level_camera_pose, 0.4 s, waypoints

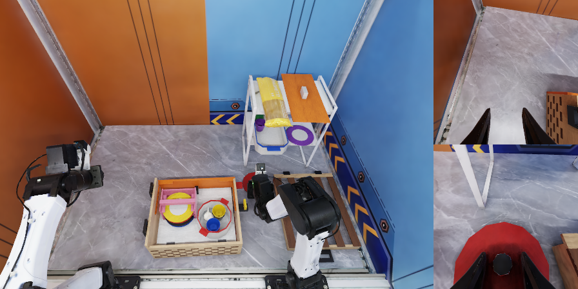R 169 869 536, 2 55 83, 100 -2 -1, 45. L -411 653 429, -11 77 62, 98 -1 18, 40. Camera 891, -1 76 65, 100 1 0
R542717384502555583600498499045 L397663357489577562598499518040

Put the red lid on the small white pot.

R542717384502555584600498499039
